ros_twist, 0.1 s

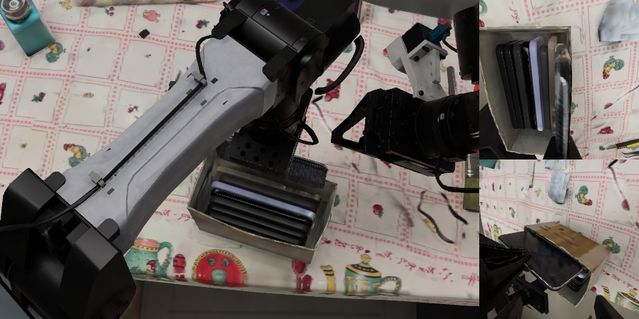R 272 -97 191, 16 63 -76, -2 -77 -64, 60. L 275 4 152, -2 2 -100, 95 -31 -3, 8. Camera 2 -2 861, 35 5 -94, 2 -100 -5

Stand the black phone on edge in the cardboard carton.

right_twist: {linear: {x: 0.000, y: 0.000, z: 0.000}, angular: {x: 0.00, y: 0.00, z: 0.00}}
right_gripper: {position: 0.060}
left_twist: {linear: {x: 0.000, y: -0.002, z: -0.032}, angular: {x: 0.03, y: 0.02, z: -0.02}}
left_gripper: {position: 0.000}
